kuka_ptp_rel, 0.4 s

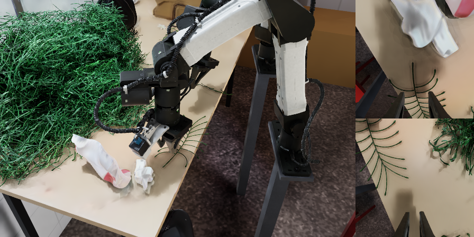R joints 47 99 69 -36 -1 -5, 271 63 84, 26 31 -92, 78 -62 1, 14. L joints 11 104 72 -57 0 -45, 321 295 54, 2 1 -100, 83 -56 1, 32. Camera 258 886 646, 5 -76 -65, -100 -6 0

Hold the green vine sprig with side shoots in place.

R: PTP_REL {A1 0.16, A2 1.80, A3 -0.42, A4 1.92, A5 -0.58, A6 -0.70}
R: GRIP(12.6)
L: PTP_REL {A1 0.04, A2 -0.11, A3 -0.15, A4 -0.06, A5 -0.11, A6 -0.03}
L: GRIP(32.1)
